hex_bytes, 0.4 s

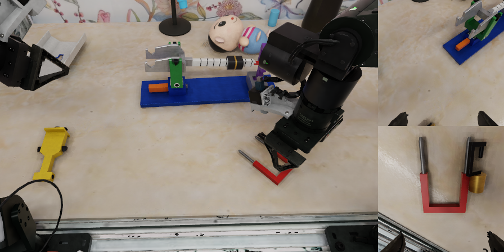R 192 404 270, 0 100 0, 74 0 67, 87. L -250 282 375, 40 67 63, 84 1 -55, 68. Camera 481, 0 77 63, 100 1 0

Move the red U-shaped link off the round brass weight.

7F67F89628097F880B1298038048007F980580042C
